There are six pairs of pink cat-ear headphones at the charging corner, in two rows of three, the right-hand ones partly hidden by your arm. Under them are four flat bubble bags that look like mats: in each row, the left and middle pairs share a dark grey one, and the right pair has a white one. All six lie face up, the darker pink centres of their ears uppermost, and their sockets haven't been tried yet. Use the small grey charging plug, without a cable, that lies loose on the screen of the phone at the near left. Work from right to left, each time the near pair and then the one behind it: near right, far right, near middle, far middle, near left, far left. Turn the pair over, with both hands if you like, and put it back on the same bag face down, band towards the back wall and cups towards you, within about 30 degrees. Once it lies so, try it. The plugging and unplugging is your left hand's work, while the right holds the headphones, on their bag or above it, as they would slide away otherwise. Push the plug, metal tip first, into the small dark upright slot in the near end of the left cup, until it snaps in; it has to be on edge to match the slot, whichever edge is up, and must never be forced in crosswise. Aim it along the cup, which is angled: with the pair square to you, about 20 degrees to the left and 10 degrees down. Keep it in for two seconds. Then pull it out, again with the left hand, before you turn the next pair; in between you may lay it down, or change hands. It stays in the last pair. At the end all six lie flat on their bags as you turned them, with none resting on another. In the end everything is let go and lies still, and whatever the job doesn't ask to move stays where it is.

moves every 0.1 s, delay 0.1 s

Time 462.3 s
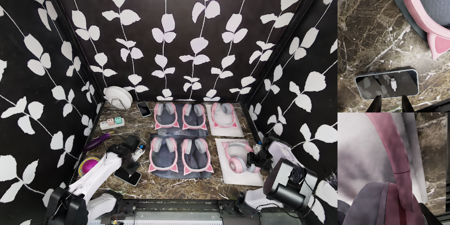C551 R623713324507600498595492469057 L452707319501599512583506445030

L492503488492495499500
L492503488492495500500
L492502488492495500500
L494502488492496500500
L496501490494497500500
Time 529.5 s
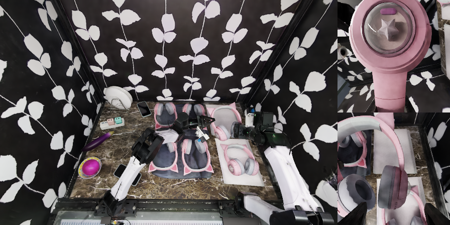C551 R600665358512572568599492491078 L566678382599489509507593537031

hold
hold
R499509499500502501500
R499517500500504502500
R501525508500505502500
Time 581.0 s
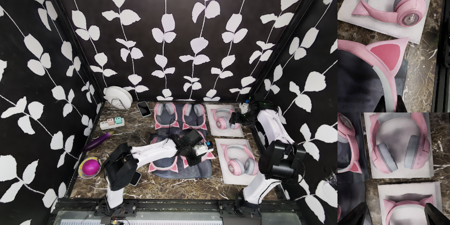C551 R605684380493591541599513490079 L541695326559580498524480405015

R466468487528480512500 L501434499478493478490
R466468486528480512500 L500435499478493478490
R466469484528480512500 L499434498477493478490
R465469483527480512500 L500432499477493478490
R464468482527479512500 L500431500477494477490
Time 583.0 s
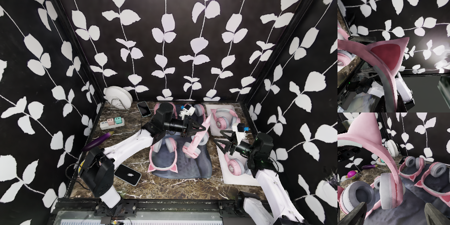C551 R562664349420512559560525576079 L539638338599505488504400493015

R492488491507494502500 L490457494501498487490
R494489492506496501500 L490459494502498488490
R495492492504496501500 L490461495502497488490
R495494492504496501500 L489461495502497488490
R496495493503496501500 L489462496503496489490
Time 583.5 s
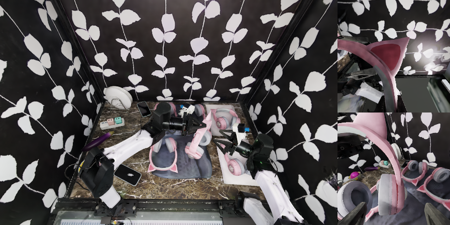C551 R561662348419508558558523578079 L539633338599499489499400501015

R496496494503497500500 L490465495505497490490
R498496496 L490467495506497491490
R499498498 L490470494507498491490
L490471494508498492490
L490471494508498492490
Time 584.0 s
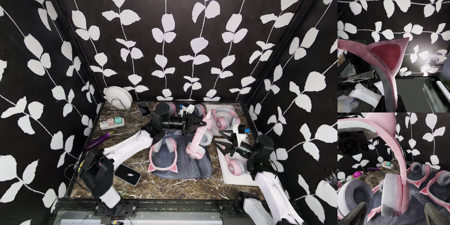C551 R560660346417506556556521580079 L539631339599496490496400504015

L490473494508498492490
L491475494507498493490
L494482496506498495490
L498492499503499497490
hold
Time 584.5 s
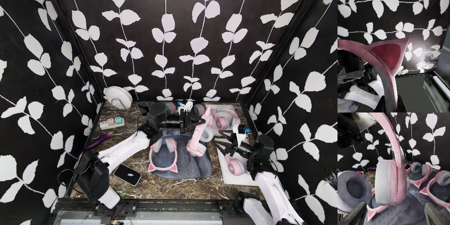C551 R560660346417506556556521580079 L536623337599489491489401497015

L502505503
L502506503
L502505503
L502505502
L502505502
L502505502
L502505502
L502505502
L501504501
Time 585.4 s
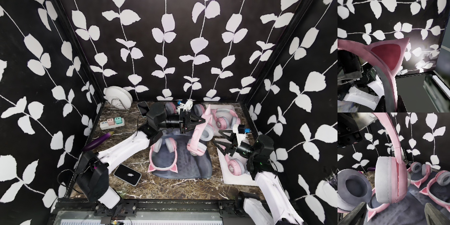C551 R560660346417507556556521580079 L536623337599489492488401496015

L501502501
hold
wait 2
R494499503501500500500
R487498505503499499500
R478498512504499499500
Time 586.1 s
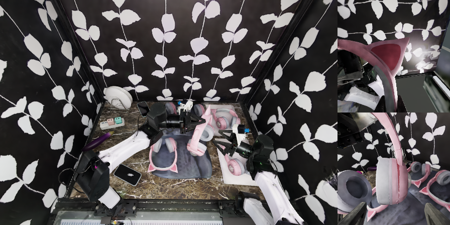C551 R559661347417507555555521580079 L536624337599489492489401497015

R475497517504500499500
R482495516504502499500
R487491518505504500500
R490487518506504501500
R489487518505503501500
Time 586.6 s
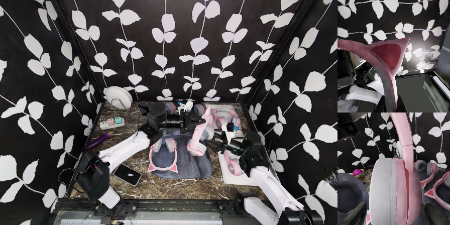C551 R550664351416510553554520582079 L536624337599489492489401497015

R489488515504502502500
R491487512505502502500
R492487510505502502500
R493487508504502502500
R493486508504501502500
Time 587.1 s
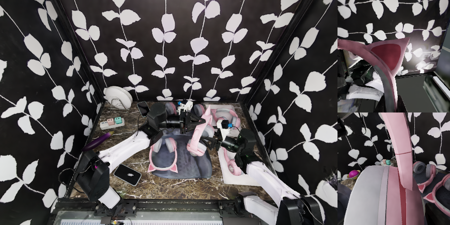C551 R546665355417510554555519581079 L536624337599489492489401497015

R492487508504501502500
R494488507503501502500
R496489505503501502490
R498488504503501502490
R498488503503500502494
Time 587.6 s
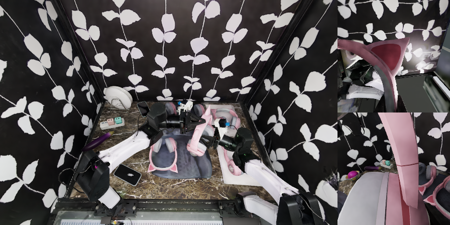C551 R544665356417510555556519581069 L536624337599489492489401497015

R498488503503500502500
R498489502503500502500
R499490501503500502500
R499494501
R500496501
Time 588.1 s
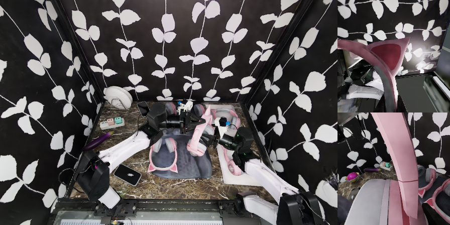C551 R544662357417508555555518581069 L536624337599489492489401497015

R500498500
hold
hold
hold
R500501500500500500460
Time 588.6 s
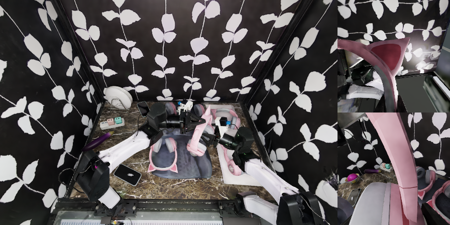C551 R544661357417507555555517581069 L536624337599489492489401497015

R500501500500500500460
R500501500500500500460
R500501500500500500460
R500501500500500500460
R500501499500500500460
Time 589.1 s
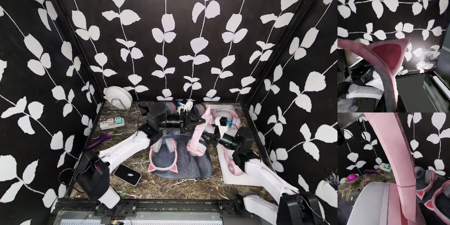C551 R544661357417507555556518581057 L536624337599489491489401497015

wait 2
L500500500500499500526
L500500500500499500526
L500500500500499500522
L499503499
L499504498
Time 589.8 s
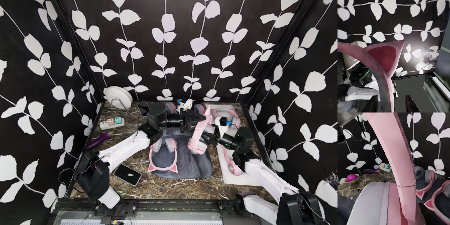C551 R544662357417507556556518581057 L536623338599488493488401496040

L499504498
L499504498
L485506499
L471507501
L459511500501500502500
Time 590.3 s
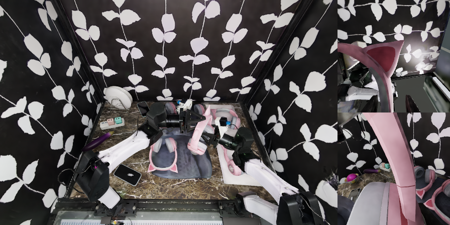C551 R544662357417507556556518581057 L535624339599489494489401497040

L454510497503499501500
L460510492504500501500
L467517488509496503500
L472525487513491506500
R501503499496502498490 L474532487516488510489
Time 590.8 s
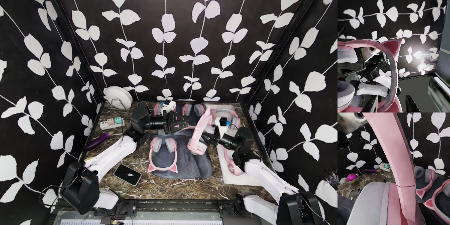C551 R544662357417507556556518581057 L518628339600491501491401491040

R502507498492504496490 L474536490516486512489
R504512496486507493490 L474539496516484515494
R506515495482510491490 L474544498515484517500
R508516496480512490490 L475546499514485519500
R509518496478513489490 L474547499514486521500
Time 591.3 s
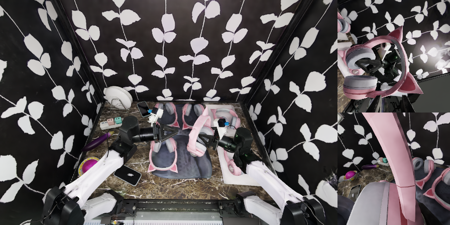C551 R544666355421518558561524575057 L508637333599501517506406467030

R510522496476514488490 L474548498513488523500
R511523495475515487490 L474548497512490524500
R512523494475515488490 L474549496511492526500
R513522493475515488490 L473550495510493527500
R513521493475516489490 L473550494509495528500
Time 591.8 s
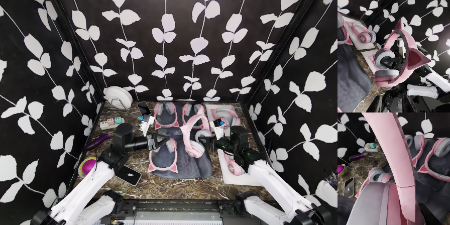C551 R547675352436547561577532556057 L498649331592520534536422449030

R513522492474516489490 L473549493509496528500
R512523492474516489490 L473548492508499529500
R513523491474516489490 L473548491507500529500
R513521491474515489490 L472547491506502529500
R513520490475515489490 L472544490506504529500
